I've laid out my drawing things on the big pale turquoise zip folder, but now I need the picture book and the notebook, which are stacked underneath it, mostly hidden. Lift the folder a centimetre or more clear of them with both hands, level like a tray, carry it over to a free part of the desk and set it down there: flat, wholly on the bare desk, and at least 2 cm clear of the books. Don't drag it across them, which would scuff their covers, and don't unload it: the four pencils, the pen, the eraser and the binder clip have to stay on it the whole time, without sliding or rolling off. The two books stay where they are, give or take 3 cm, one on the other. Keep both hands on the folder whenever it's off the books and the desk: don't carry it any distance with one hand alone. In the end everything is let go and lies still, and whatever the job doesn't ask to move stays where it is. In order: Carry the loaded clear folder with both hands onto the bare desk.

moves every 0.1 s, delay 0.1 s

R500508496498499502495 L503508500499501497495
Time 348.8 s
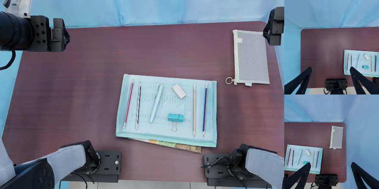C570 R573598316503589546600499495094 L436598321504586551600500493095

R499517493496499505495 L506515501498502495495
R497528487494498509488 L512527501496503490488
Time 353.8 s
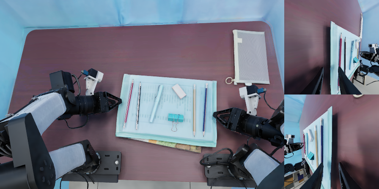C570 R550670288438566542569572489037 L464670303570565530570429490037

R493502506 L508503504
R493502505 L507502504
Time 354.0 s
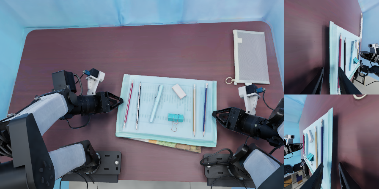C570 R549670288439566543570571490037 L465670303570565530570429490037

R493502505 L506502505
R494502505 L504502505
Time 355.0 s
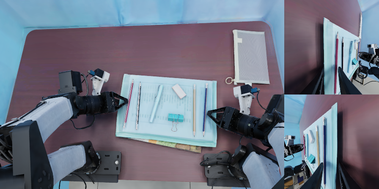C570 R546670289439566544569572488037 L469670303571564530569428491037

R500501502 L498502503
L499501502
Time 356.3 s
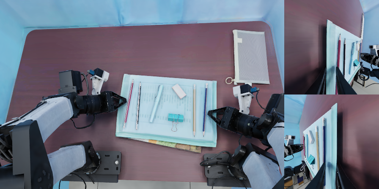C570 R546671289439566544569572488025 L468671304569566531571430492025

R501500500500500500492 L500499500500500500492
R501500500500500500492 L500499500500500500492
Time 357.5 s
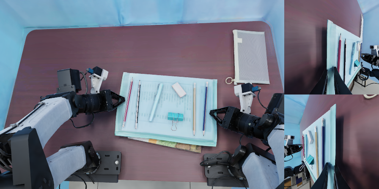C570 R546668290440566545569571489014 L468668304568566532571431491016

R498497499 L503497498
R499497500 L503498498
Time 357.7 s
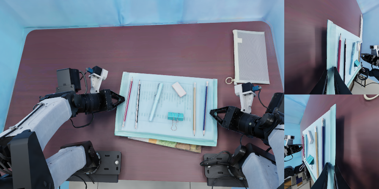C570 R546668290440566545569571489014 L468668304568566532571431491016

R499497500 L503498499
R499497500 L503497499
R499497500 L503498499
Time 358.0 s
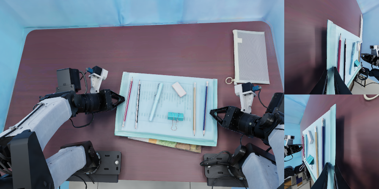C570 R546668290440566545569571489014 L468668304568566532571431491016

R499498500 L503498499
L502499498
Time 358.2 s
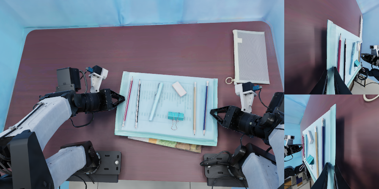C570 R546667290440566545569571489014 L468667304568566532571431491016

L502500498
L502500498
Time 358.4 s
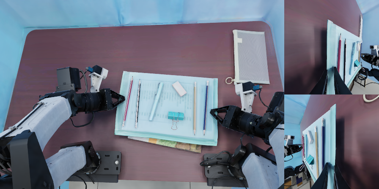C570 R546667290440566545569571489014 L468667305568566532571430491016

R498500499 L502500498
L502500498
L502500498
L502500498
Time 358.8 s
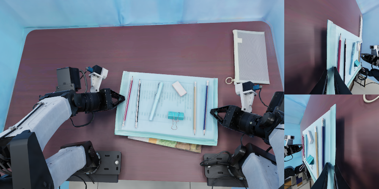C570 R546667290440566545569571489014 L468667305568566532571430491016

R498500499 L502500497
L502500497
R497497500 L501497498
R496494501 L499494498500500499500
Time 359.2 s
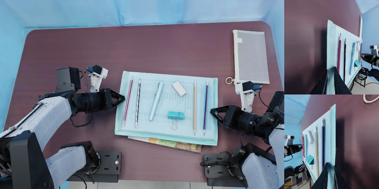C570 R546667290440566545570571489014 L468667305568566532571430491016

R493490505499497500500 L495490497500498499500
R490489507499496501500 L492488496499497499500
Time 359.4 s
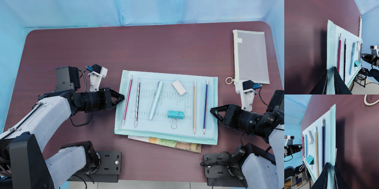C570 R546666291440566545570571489014 L468666305568566533571431492016

R485492513499494501500 L487491497499495499500
R481496517500493501500 L483495498499495499500
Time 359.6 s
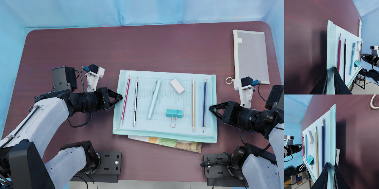C570 R544664292439566543570571490014 L466664305567566534572431494016

R476499523500491501500 L478499498499493499500
R472499529502490501500 L475498499500492499500
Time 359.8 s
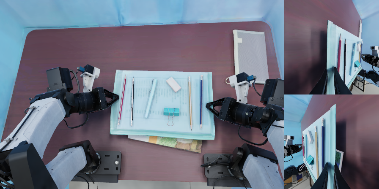C570 R542663295437567540570570492014 L463664304565567536572431498016

R469499533503489501500 L472498500501491498500
R466499534504488501500 L471497501502491498500
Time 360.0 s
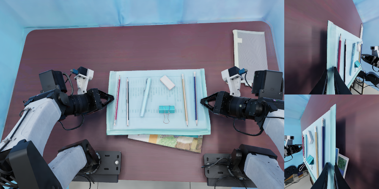C570 R537664299435568535571571495014 L458664304562568539572431504016

R476498525504492501500 L481497501503494498500
R476497526505492501500 L482496501504494498500
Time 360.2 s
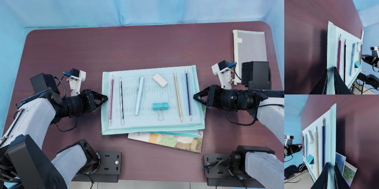C570 R532664303433568529571571498014 L453664304559568543572432508016

R473497528505490501500 L480496500503493498500
R476497525505492501500 L484497499503495497500
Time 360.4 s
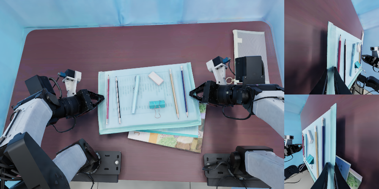C570 R529664306431568526570571500014 L450664304557568546572432511016

R473497526506491501500 L482497499503495497500
R471497525506491501500 L480497498503494497500
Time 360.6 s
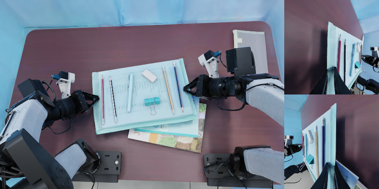C570 R525664310430568523570571504014 L446664304555568549572432514015

R475497523505492501500 L485497498502495497500
R472497525506491501500 L483497497503494497500
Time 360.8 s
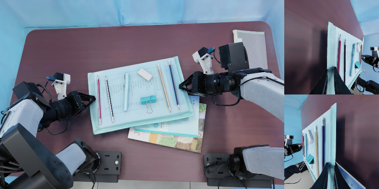C570 R521664313429568519570571507014 L442664304552568552571432517015

R470498525505490501500 L481497496502493497500
R474499521505491501500 L485498495502495497500
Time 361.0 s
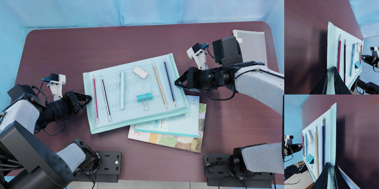C570 R517664317428568517570571510014 L439664304550568554570432520015

R471499522505491502500 L484498495502495497500
R470499521504491501500 L483498494502494497500
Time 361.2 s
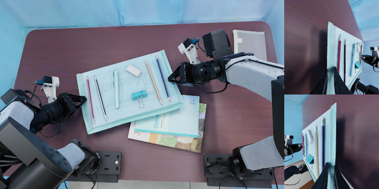C570 R513664320428568513569571514014 L435664303547567557569432523015

R473500519504492501500 L487499495501495497500
R471499519504491502500 L485499494501494497500
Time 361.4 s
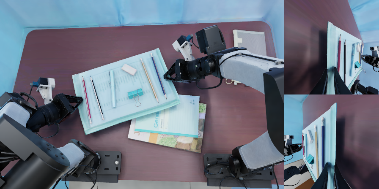C570 R508664323427567510568571517014 L431663303545567559568432526015

R469500519503491501500 L484499492501493497500
R473501516503492501500 L488500492501495497500
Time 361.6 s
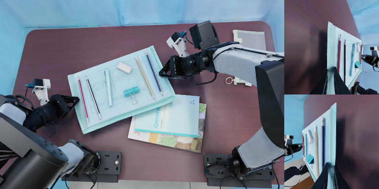C570 R504663326426567508567571520014 L428663303543567561567432528015

R469501516503491502500 L486500492501494497500
R468502516502491501500 L484501491500493497500
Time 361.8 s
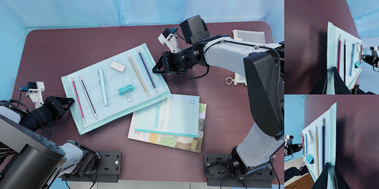C570 R499663329426567505566571524014 L424663302539567563566432531015

R472502514503492501500 L488501492500495497500
R469502514502491501500 L487501491500494497500
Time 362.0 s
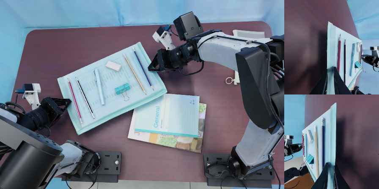C570 R495663331426567501565571527014 L421663301536566565565432534015

R468503513502491501500 L486501490500493497500
R471503512502492501500 L489501491500495497500
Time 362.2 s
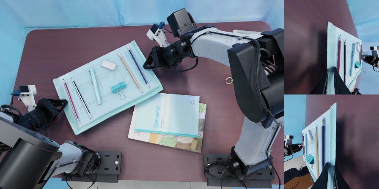C570 R491663333426567498564571529014 L418663300534566567563431536015

R468504511502491501500 L487502491500494497500
R466504512502491501500 L486502490500493496500
